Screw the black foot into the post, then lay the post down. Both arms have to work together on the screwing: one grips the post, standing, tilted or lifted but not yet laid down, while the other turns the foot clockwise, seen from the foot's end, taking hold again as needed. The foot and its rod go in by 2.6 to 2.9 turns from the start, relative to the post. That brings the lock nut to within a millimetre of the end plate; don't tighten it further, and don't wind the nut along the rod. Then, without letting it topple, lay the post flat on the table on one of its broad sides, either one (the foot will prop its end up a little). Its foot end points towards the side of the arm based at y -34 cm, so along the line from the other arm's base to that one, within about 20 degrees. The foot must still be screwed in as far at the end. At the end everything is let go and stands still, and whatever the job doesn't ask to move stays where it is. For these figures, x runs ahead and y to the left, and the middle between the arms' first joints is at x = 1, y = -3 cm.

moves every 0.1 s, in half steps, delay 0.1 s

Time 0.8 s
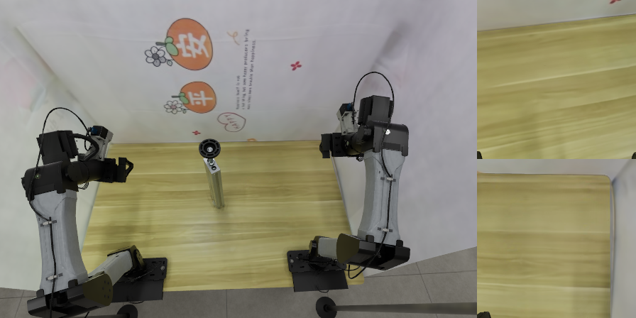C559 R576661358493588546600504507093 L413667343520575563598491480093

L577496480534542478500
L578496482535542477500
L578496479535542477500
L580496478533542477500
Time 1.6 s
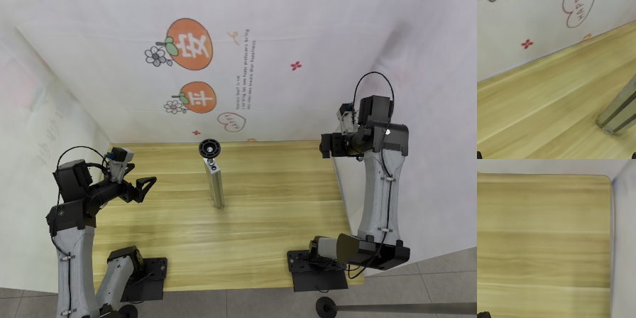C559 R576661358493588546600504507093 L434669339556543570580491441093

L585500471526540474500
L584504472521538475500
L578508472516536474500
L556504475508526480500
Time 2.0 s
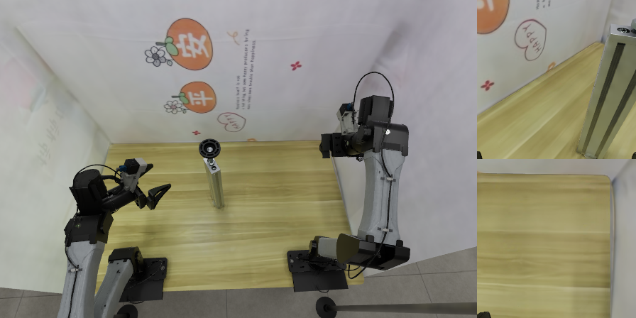C559 R576661358493588546600504507093 L447670336574523563565499424093

L545506478503520483500
L542502483507518485500
L540502484507518485500
L532504487502516489500
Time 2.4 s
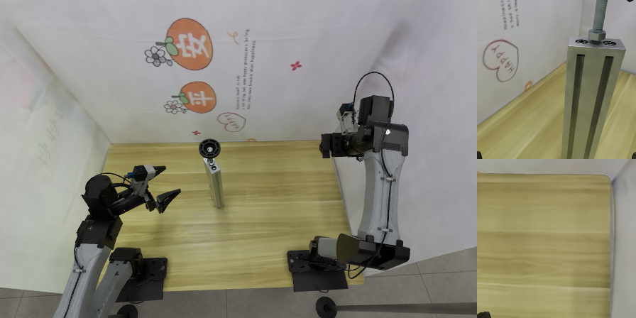C559 R576661358493588546600504507092 L454671334582514556557500418093

L525502490501512492500
L521500492501510492500
L521504492500510493500
L520506493500510493500
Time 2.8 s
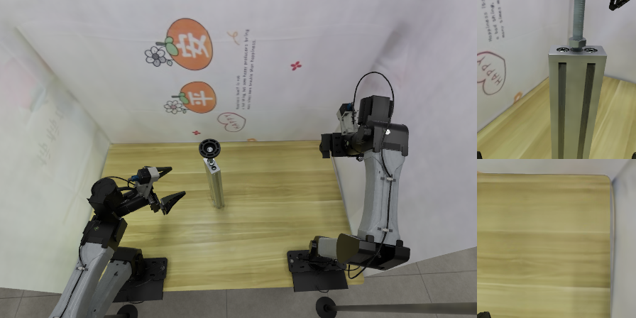C559 R576661358493588546600504507092 L458671333585509552552502415093

L520506493501510494500
L520506493501508494500
L514504495499506496500
L506502498
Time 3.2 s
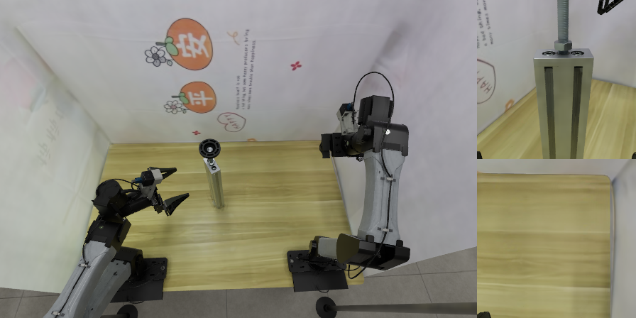C559 R576661358493588546600504507092 L460671332588506548548503412093

hold
hold
hold
L511518505
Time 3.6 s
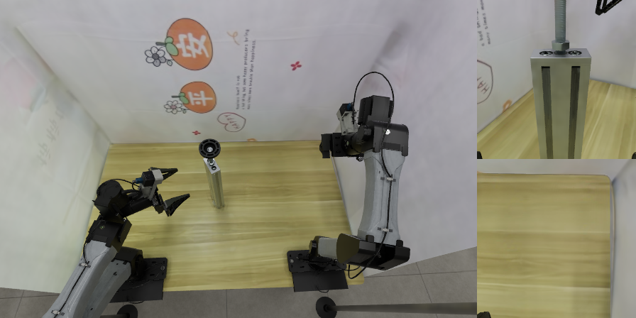C559 R576661358493588546600504507092 L460671332588506548548502412093

L520536508
L532560517498500497500
L536570523497496495500
L532566524492494496500
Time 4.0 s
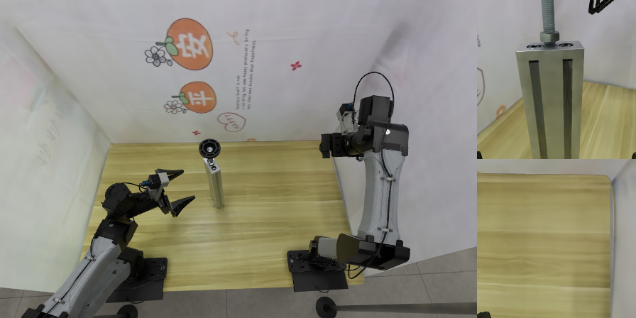C559 R576661358493588546600504507092 L466678333590501544544505410093

L535564529490492497500
L540554533497492495500
L539554531493492497500
L535548532492492499500
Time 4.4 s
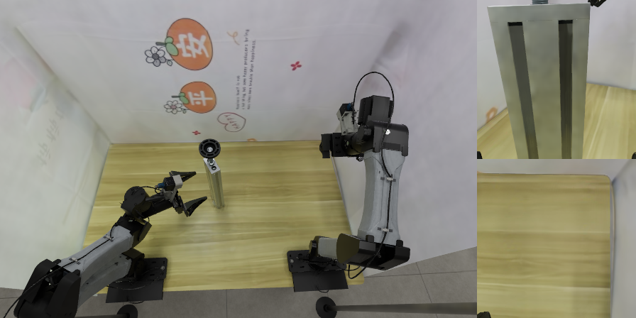C559 R576661358493588546600504507092 L474688337590501544544502410093

L531526530496492498500
L529516526497494500500
L525506524499494498500
L523490525504494495500
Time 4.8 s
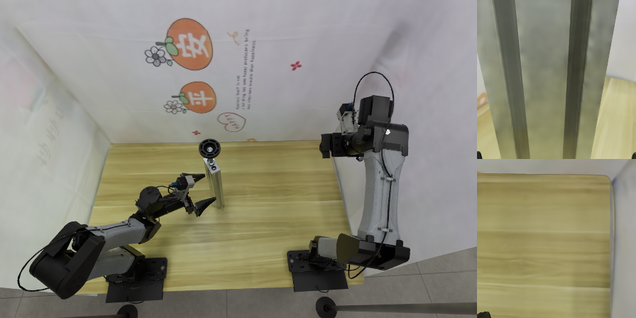C559 R576661358493588546600504507092 L479695339589504545545499411093

L520484525507494495500
L519478526507496495500
L519476526507496495500
L520474525507498495500
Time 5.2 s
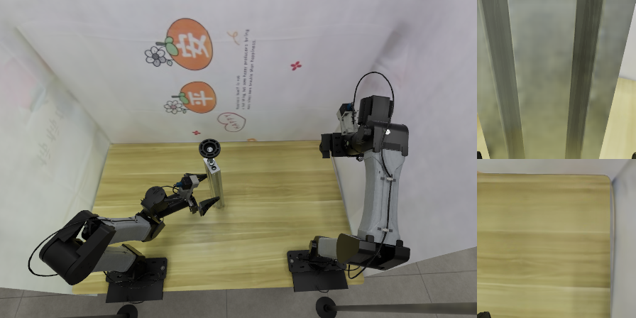C559 R576661358493588546600504507092 L481696341589504546546499411093

L521476522507498495500
L517474520507498495500
L513474518507498495500
L509472516507498495500
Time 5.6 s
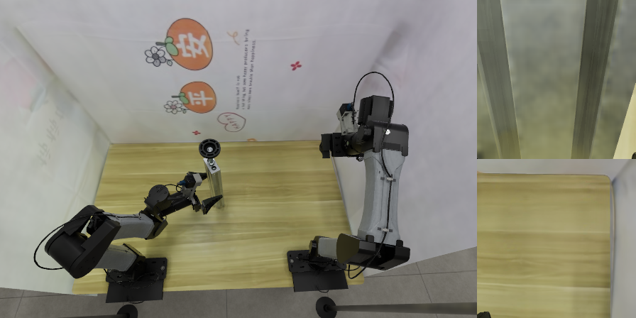C559 R576661358493588546600504507092 L483696342589504546546499411093

L508474514507498495500
L509474513507498495500
L509474513507498495500
L505480511
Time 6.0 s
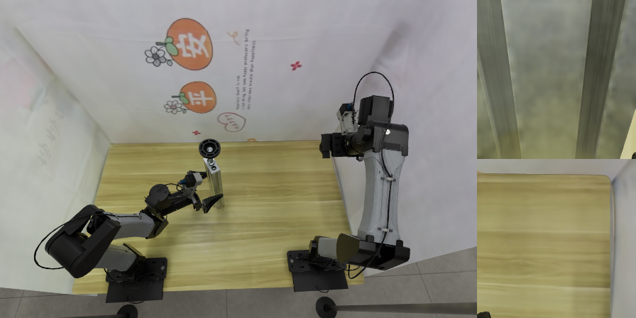C559 R576661358493588546600504507092 L484695343589502546546500411093

L502490506
L501496502
hold
hold
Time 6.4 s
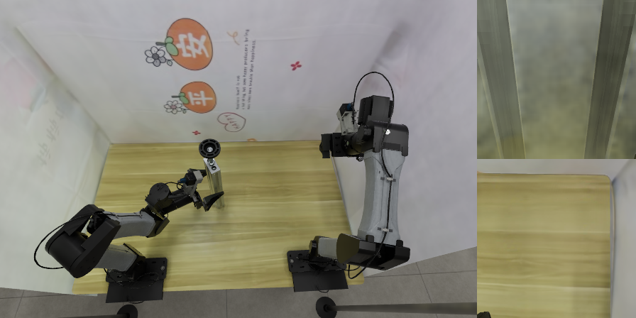C559 R576661358493588546600504507092 L484694344588501547547501412093

hold
L500498500500500500460
L500500500500500500460
L500500500500500500460
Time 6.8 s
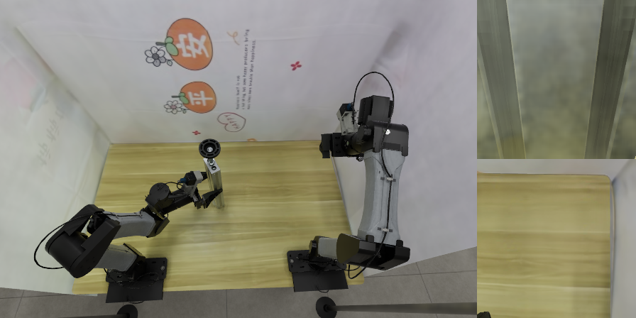C559 R576661358493588546600504507092 L484693344588500548548501412060

L502500499500502500460
L502500499500502500460
L500500500500502500460
L500476500
